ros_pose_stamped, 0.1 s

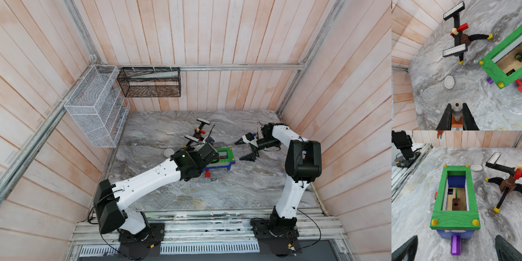R 339 -177 139, -6 91 -41, 100 7 0, 92. L 283 69 226, 76 5 -65, -42 -72 -56, 13. Camera -117 59 880, 63 -1 -78, -2 -100 0
right_pose: {position: {x: 0.3392, y: -0.1772, z: 0.1387}, orientation: {x: -0.573, y: -0.612, z: -0.371, w: 0.399}}
right_gripper: {position: 0.0916}
left_pose: {position: {x: 0.2829, y: 0.0693, z: 0.2261}, orientation: {x: -0.845, y: 0.331, z: -0.379, w: 0.181}}
left_gripper: {position: 0.0130}

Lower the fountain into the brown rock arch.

right_pose: {position: {x: 0.3392, y: -0.1771, z: 0.1387}, orientation: {x: -0.574, y: -0.611, z: -0.371, w: 0.400}}
right_gripper: {position: 0.0922}
left_pose: {position: {x: 0.2997, y: 0.0311, z: 0.2551}, orientation: {x: -0.832, y: 0.261, z: -0.473, w: 0.128}}
left_gripper: {position: 0.0000}
